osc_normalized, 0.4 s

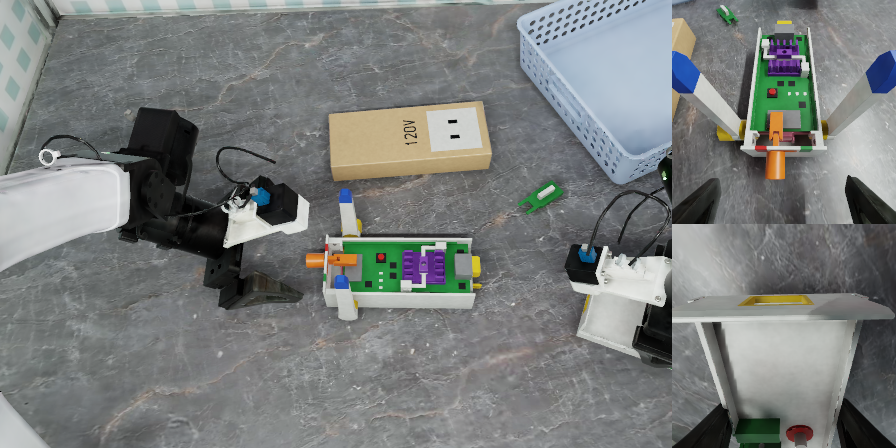R 235 -265 42, -2 1 -100, 93 -36 -2, 72. L 300 132 64, 1 -77 -64, -100 -1 0, 89. Camera -1 5 713, 47 11 -88, 6 -99 -9

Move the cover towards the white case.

[-0.047, 0.192, 0.009, 0.011, 0.002, 0.442, -0.34, 0.000, 0.000, 0.000, 0.000, 0.000, 0.000, -0.94]
